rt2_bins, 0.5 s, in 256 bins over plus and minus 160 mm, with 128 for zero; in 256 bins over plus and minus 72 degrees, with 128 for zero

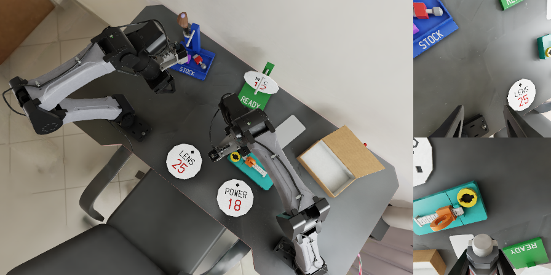R 180 15 123, 6 -2 -100, 31 95 0, 28. L 169 306 179, 19 -34 -92, -31 -91 28, 49. Camera -6 7 952, 15 12 -98, 63 -78 0

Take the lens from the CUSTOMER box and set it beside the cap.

0 111 175 73 131 127 150 225 128 128 128 128 128 128 118
